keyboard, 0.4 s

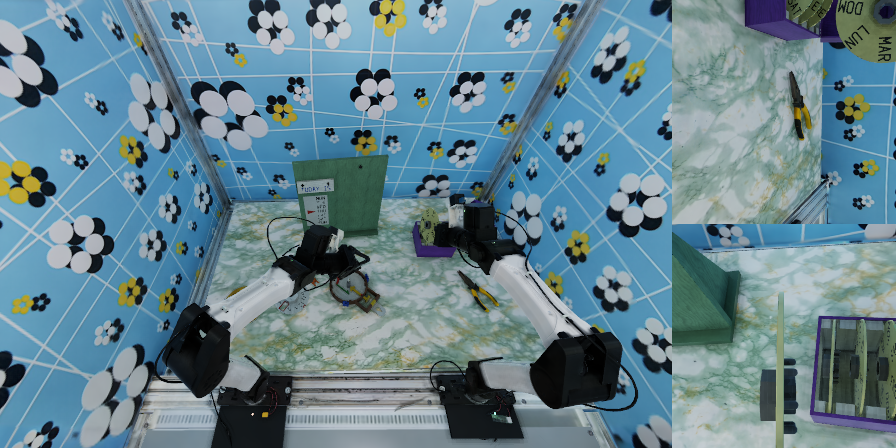R 302 660 522, -20 62 76, 98 18 11, 2. L 63 685 421, 82 48 31, 51 -86 0, 44. Camera 893, -1 77 64, 100 2 0

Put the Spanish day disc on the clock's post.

R> a38 f7 s27 q3 j5 x2
